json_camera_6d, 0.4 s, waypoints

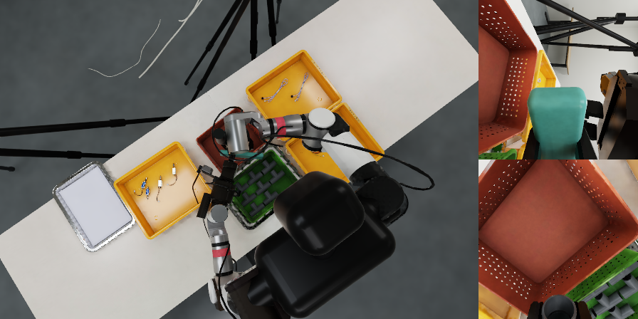R -4 -61 1107, 3 9 100, 100 8 -4, 23. L -29 -15 1100, 8 -96 28, 2 -28 -96, 28. Camera 1271, 0 -11 -99
{"right": {"position": [-0.004, -0.061, 1.107], "rotation": [0.083, -0.993, 0.089, 0.996, 0.080, -0.037], "gripper": 0.023}, "left": {"position": [-0.029, -0.015, 1.100], "rotation": [-0.996, -0.085, 0.006, 0.018, -0.281, -0.959], "gripper": 0.028}}

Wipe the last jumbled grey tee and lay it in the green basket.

{"right": {"position": [0.000, -0.056, 1.109], "rotation": [0.069, -0.993, 0.095, 0.997, 0.066, -0.035], "gripper": 0.000}, "left": {"position": [-0.035, 0.021, 1.090], "rotation": [-0.997, -0.082, 0.004, 0.019, -0.280, -0.960], "gripper": 0.000}}
